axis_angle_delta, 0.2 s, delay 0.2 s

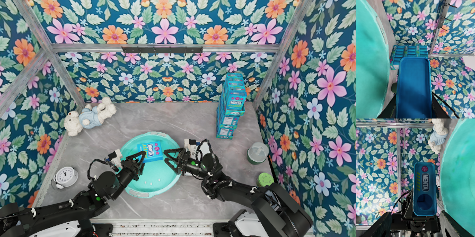R 241 -20 222, 38 92 1, 0 1 -100, 66. L 252 78 211, 84 -54 -4, 2 -4 100, 33. Camera -112 -61 905, 63 -1 -78, -1 -100 0

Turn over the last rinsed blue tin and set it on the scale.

right rotation: -0.78 -0.62 0.04 0.3; gripper: 6.6
left position: 0.0 0.2 0.9; rotation: -0.78 -0.57 0.26 1.9; gripper: 2.3
